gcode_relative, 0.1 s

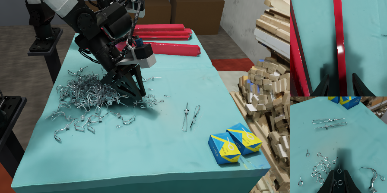R 349 -174 38, 60 -45 -67, -57 -82 5, 17. L 312 132 60, 41 -9 -91, -25 -97 -1, 39. Camera 331 -604 391, 6 76 -64, 100 -7 0

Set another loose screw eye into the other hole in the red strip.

T1 G91 G1 X-0.8 Y-0.5 Z-3.2 A0.0 B0.0 C0.2 S15.9
T2 G91 G1 X0.0 Y0.0 Z0.0 A0.0 B0.0 C0.0 S40.0
